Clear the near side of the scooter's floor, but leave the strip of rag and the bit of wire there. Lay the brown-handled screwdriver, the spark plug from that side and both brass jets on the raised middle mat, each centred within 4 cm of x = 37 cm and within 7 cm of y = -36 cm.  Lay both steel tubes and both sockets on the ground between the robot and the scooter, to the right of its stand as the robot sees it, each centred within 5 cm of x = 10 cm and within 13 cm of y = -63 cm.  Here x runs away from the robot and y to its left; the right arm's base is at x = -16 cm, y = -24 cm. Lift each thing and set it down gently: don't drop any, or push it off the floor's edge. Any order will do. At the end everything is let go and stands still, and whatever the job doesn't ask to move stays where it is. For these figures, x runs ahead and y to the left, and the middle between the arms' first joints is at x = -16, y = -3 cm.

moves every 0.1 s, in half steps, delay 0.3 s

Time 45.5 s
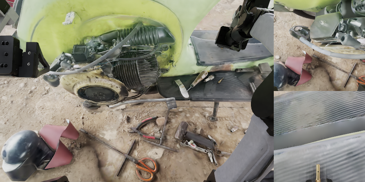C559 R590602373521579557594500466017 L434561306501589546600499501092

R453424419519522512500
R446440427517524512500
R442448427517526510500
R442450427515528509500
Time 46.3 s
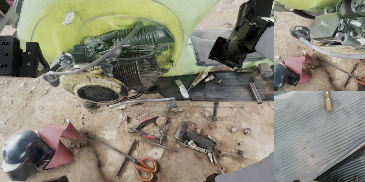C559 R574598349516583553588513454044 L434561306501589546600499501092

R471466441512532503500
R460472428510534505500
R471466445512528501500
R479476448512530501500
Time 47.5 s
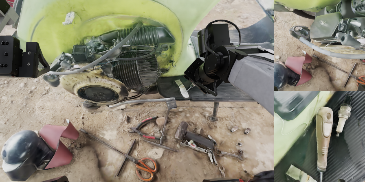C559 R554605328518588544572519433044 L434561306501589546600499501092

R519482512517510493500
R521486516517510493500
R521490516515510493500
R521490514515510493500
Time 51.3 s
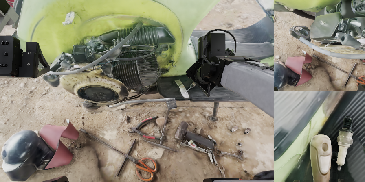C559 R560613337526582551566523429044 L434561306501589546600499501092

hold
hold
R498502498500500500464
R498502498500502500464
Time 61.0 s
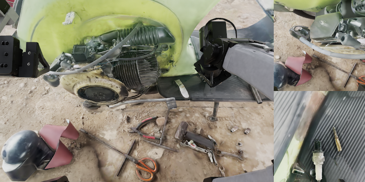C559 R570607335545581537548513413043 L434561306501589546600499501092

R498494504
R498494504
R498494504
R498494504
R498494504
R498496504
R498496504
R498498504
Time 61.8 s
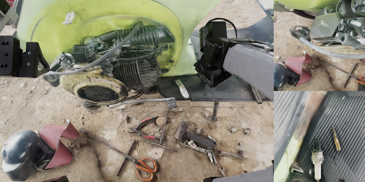C559 R570607335545582537548512413043 L434561306501589546600499501092

R507514511
R513526517502498500500
R518536522502496500500
R514540521
R513550517
R509560513494496501500
R509566509492496503500
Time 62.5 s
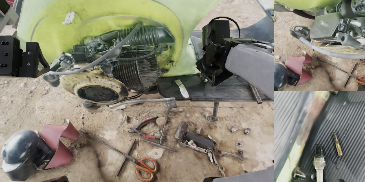C559 R572606337545580539548515414043 L434561306501589546600499501092

R509568507492498503500
R508564505492498503500
R506562505492498503500
R506562505492496501500
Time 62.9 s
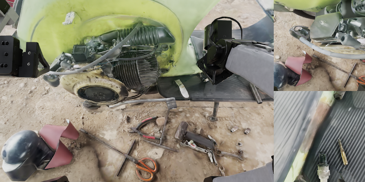C559 R573607339545579541549517414043 L434561306501589546600499501092

R506562503492496501500
R504558498490498501500
R502554498490498503500
R500550496492498503500
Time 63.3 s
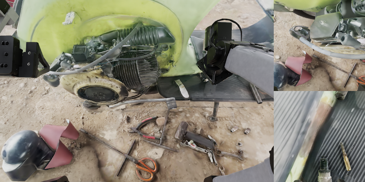C559 R575609341545579541549517414043 L434561306501589546600499501092

R500546496492498503500
R500546496492498501500
R500546496492498501500
R500542496492498501500
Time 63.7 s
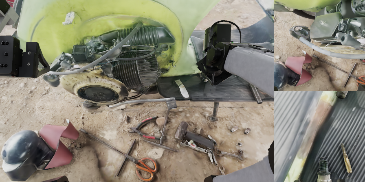C559 R575611341545580541549516414043 L434561306501589546600499501092

R500528496
R500508500
hold
hold
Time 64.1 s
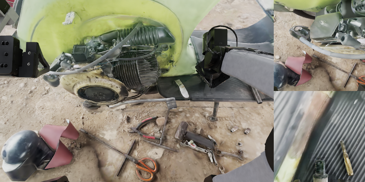C559 R575616340544581538550514414043 L434561306501589546600499501092

hold
R500500498500500500464
R500500498500500500464
R500500498500500500482
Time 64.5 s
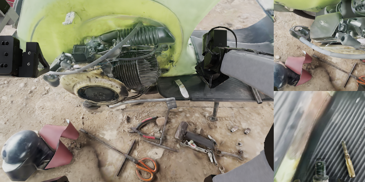C559 R575616341544581539550514414043 L434561306501589546600499501092

R500500500500500500489
R500500500500500500489
R500500500500500500489
hold
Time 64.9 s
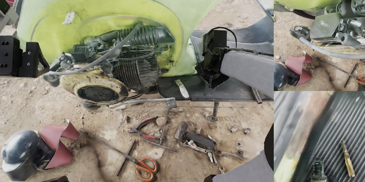C559 R575617341544581538550514414019 L434561306501589546600499501092

hold
R500472500
R500446500
R505406507500490500490
R510366519504480500490
R517360532508466499490
R517370536510456499490
R513406539506448499490
R506428547504442498490
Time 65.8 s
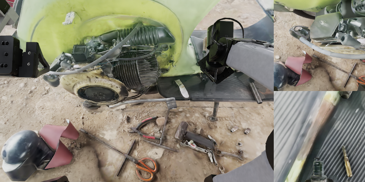C559 R576608342541582539554513417019 L434561306501589546600499501092

R501440558504438498490
R498450568506438499490
R495466578504438498490
R493480582502436498490
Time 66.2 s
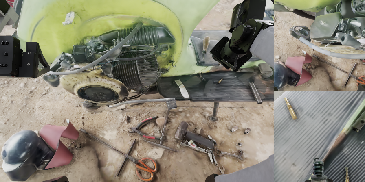C559 R581596348532581550570515430019 L434561306501589546600499501092

R487494581502442498490
R483500575504450498490
R482504563504460500490
R483498553504468500490
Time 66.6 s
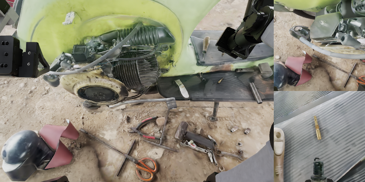C559 R583594358519580557586514452019 L434561306501589546600499501092

R490496541506478501490
R491496529506486501490
R494498524508492501490
R496498526508494503490
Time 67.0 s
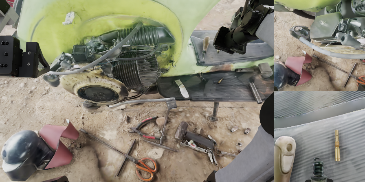C559 R581598366509581558594513468019 L434561306501589546600499501092

R498502526508496503490
R498506526508496503490
R498508526508496501490
R498504526508496501490
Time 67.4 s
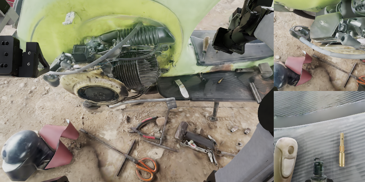C559 R581600367507581558595513471019 L434561306501589546600499501092

R496502522508496503490
R496502518506498503490
R495500516506498503490
R495500516506498503490
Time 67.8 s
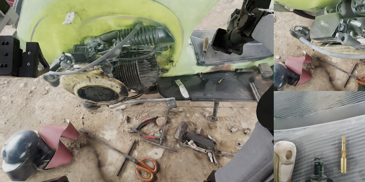C559 R581601369507581558595513471019 L434561306501589546600499501092

R495498516506498503490
R495500514506498503490
R495500510
R497498506
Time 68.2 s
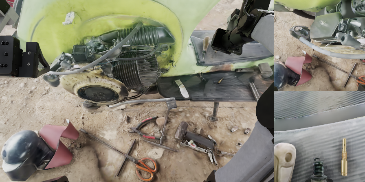C559 R581602369507580559595513471019 L434561306501589546600499501092

R498498502
hold
hold
hold
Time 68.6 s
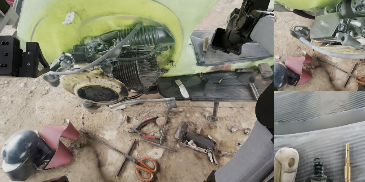C559 R581602371506579561595514473019 L434561306501589546600499501092

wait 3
R500498500500500500514
R500498500500500500514
R500498500500500500511
hold
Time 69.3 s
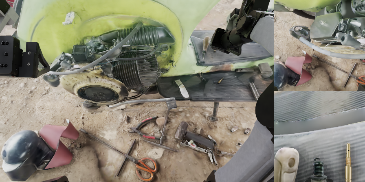C559 R581602371505579561595515473020 L434561306501589546600499501092

R499470494
R499442490
R500418454500506498500
R501396420500514496500
R498410393501522494500
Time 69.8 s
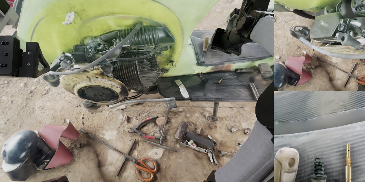C559 R581602371505580560595515473032 L434561306501589546600499501092

R497430381501530490500
R498462383497534488500
R506484416495530490500
R503494426497530488500
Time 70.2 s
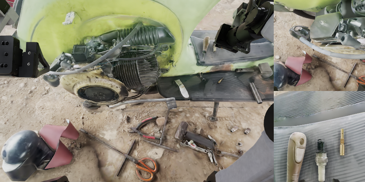C559 R579592362507579561594515469032 L434561306501589546600499501092

R501498420497534486500
R497500403499538484500
R502480430506532482500
R512488439508534483500
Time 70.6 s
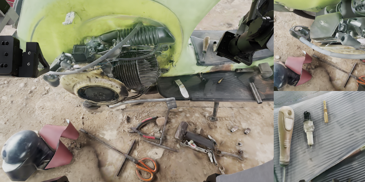C559 R578593348516581556590511458032 L434561306501589546600499501092

R517500445508536481500
R516514439504536482500
R513508445504534482500
R517488463507528485500
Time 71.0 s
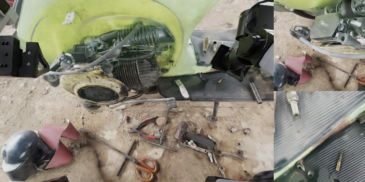C559 R575597337526582552585507447032 L434561306501589546600499501092

R524486482511522485500
R527488494511516487500
R526492498509512489500
R526492500507510489500
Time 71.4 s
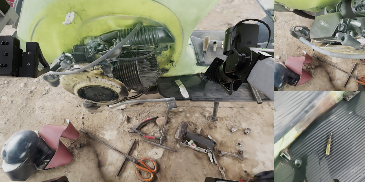C559 R574603330534582546578502438032 L434561306501589546600499501092

R524494502505508490500
R524500500503508490500
R526506498501508490500
R526512496499508490500
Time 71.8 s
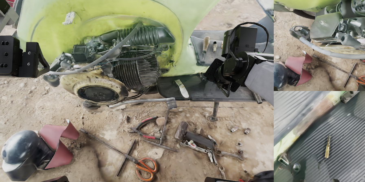C559 R575604331536580548577503437032 L434561306501589546600499501092

R525510494497508492500
R521502492497508492500
R521498492499508490500
R519496492499506490500
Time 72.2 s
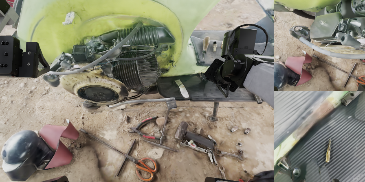C559 R576605332537579549577504436032 L434561306501589546600499501092

R519496492499506490500
R519496490497508492500
R517496491497506492500
R513496493499504494500
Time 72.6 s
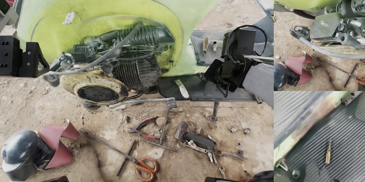C559 R576606332537579549577504436032 L434561306501589546600499501092

R509498493
R504500496
hold
hold
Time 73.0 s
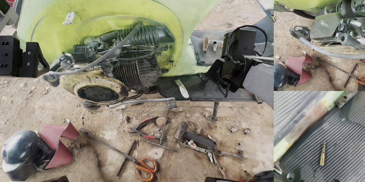C559 R578606331541578548575501434032 L434561306501589546600499501092

hold
R505518507
R511532513
R514542519
R512540523
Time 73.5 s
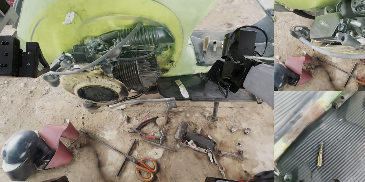C559 R579606331542578547574500433032 L434561306501589546600499501092

R508532525
R506524525
R504520524504496502500
R502520520
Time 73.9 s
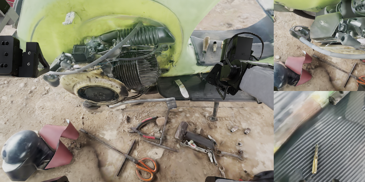C559 R581612332543578545574498432032 L434561306501589546600499501092

R498520518504496504500
R498520518504496504500
R498522518502496504500
R496520518502496504500
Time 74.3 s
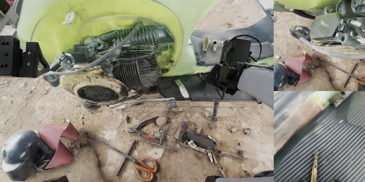C559 R583614334544578545574498432032 L434561306501589546600499501092

R495514516501496506500
R493508513503496506500
R493506511503496506500
R491506511503496506500
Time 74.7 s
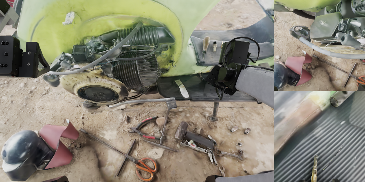C559 R584616335544578545573498432032 L434561306501589546600499501092

R491508511501496506500
R491508509502496504500
R493506507
R496502504
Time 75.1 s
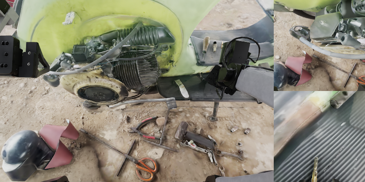C559 R584616335544577546573499432032 L434561306501589546600499501092

R496502502
R496502500
hold
hold
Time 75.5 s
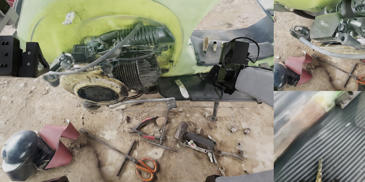C559 R584617336542577547574500433032 L434561306501589546600499501092

R498502500498500502468
R498502500498500502468
R498504498498500500487
R499506494496500500494
R501506494496500500494
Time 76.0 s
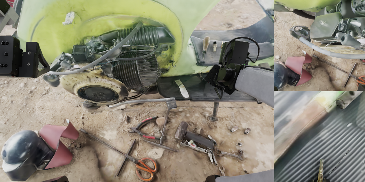C559 R583617337542577548574501433010 L434561306501589546600499501092

R501506494496500500494
R501506494
R501506494
R501504494
R501506494
R501504494
R501504494
R500504496
R500504496
R500504496
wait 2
R500478498
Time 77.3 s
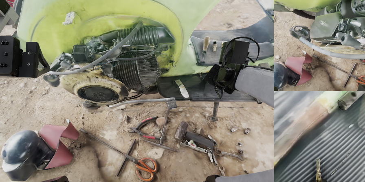C559 R583617337541577548575501434006 L434561306501589546600499501092

R500454496
R503418508500496500494
R508382527506490499494
R517360562514478497494
R524352589522466496494
R527382597522460496494
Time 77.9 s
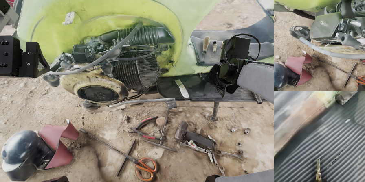C559 R583615335540581543576497435006 L434561306501589546600499501092

R523420598518456496494
R512450585514460497495
R509466583516464497495
R511468581520468498495
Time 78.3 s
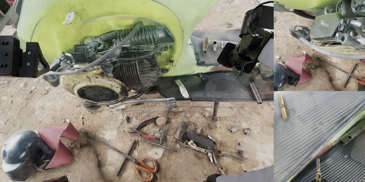C559 R588598346536578551583499444006 L434561306501589546600499501092

R515466582522472496495
R517462580526478496495
R514450570529484495494
R511458557527488494495
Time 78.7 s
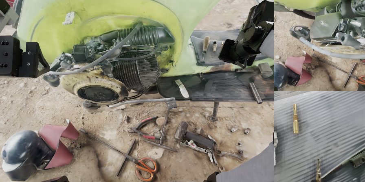C559 R589602354526581553591498458006 L434561306501589546600499501092

R510464549526492496495
R510470547524494496495
R510476545524496498495
R510482543522498498495
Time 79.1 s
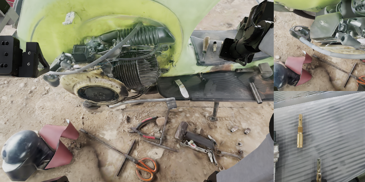C559 R590603358523580555593498464006 L434561306501589546600499501092

R509486539520498498495
R509492535518498498495
R507492531516498499495
R506492527514498499495
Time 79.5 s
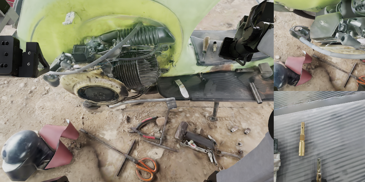C559 R591603361523578558594499465006 L434561306501589546600499501092

R504494522512498501495
R504494520512498501495
R504494520512498501495
R504494520512498501495
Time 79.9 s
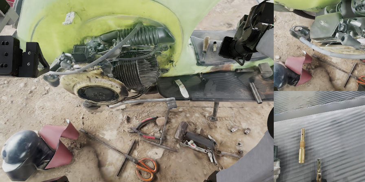C559 R592603362523577560594499465006 L434561306501589546600499501092

R502494518510498501495
R503494514508500501495
R501494508506500499495
R500496504
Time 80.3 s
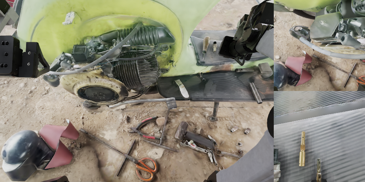C559 R592603364523575562594500466006 L434561306501589546600499501092

R500496502
R498496500
R498496498
R498496498
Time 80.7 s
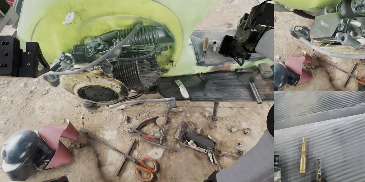C559 R592603365523574564594500466006 L434561306501589546600499501092

R498496498500500500514
R498496498500500500512
R498494498500500500509
R498494498
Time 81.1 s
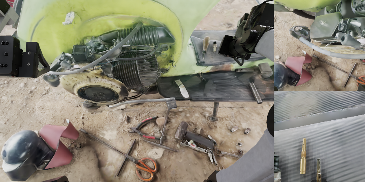C559 R592603365523573564594500466007 L434561306501589546600499501092

R500470502
R501444506
R492426479500496500500
R484410456502494496500
R482428428504490496523
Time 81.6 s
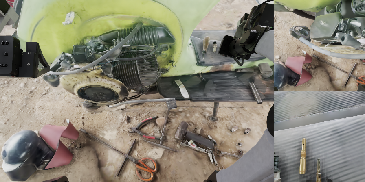C559 R592603365523574563594500466018 L434561306501589546600499501092

R486434410509486495523
R494448409509486493512
R504464416509484493500
R505470422511482491500
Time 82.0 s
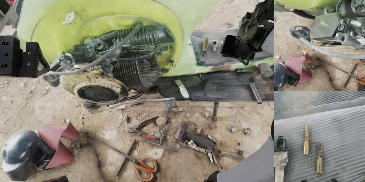C559 R590599358520577561595500468034 L434561306501589546600499501092

R505472424513480491500
R508466430517480489500
R512462437519480490500
R515462441519480490500
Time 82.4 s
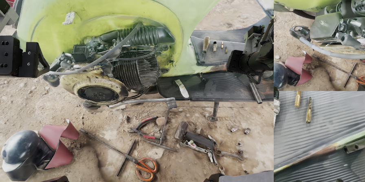C559 R590601341517579559596500473040 L434561306501589546600499501092

R521466442517478489500
R527470440515478491500
R527472444515478491500
R533478447510476495500
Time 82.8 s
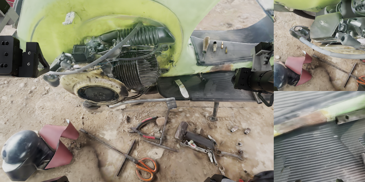C559 R592604327513579560598500479040 L434561306501589546600499501092

R535482447508474497500
R530482459506476499500
R536488475504476500500
R541492494502476502500
